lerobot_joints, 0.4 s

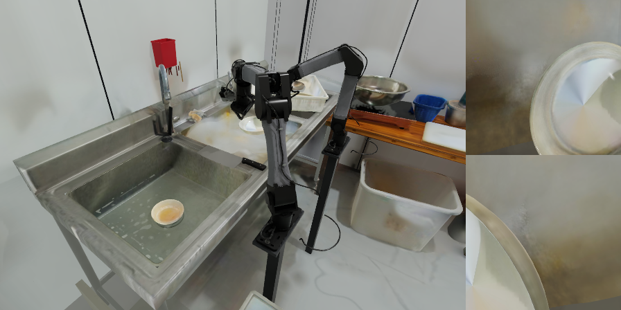R joints 14 88 61 -42 -8 44, 323 -202 164, 29 23 -93, -44 -83 -35, 6. L joints -40 116 113 -60 8 -44, 367 -21 248, 25 -38 -89, -2 -92 39, 40. Camera -193 848 707, 48 -68 -55, -82 -58 0
{"right_j1.pos": 13.5, "right_j2.pos": 87.8, "right_j3.pos": 60.8, "right_j4.pos": -42.1, "right_j5.pos": -8.2, "right_j6.pos": 44.2, "right_grip.pos": 6, "left_j1.pos": -39.7, "left_j2.pos": 116.3, "left_j3.pos": 112.6, "left_j4.pos": -59.7, "left_j5.pos": 8.4, "left_j6.pos": -43.7, "left_grip.pos": 43}

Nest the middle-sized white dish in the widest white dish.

{"right_j1.pos": 12.3, "right_j2.pos": 86.5, "right_j3.pos": 61.5, "right_j4.pos": -43.3, "right_j5.pos": -8.7, "right_j6.pos": 43.0, "right_grip.pos": 0, "left_j1.pos": -31.7, "left_j2.pos": 112.1, "left_j3.pos": 100.7, "left_j4.pos": -58.8, "left_j5.pos": 10.7, "left_j6.pos": -34.9, "left_grip.pos": 44}
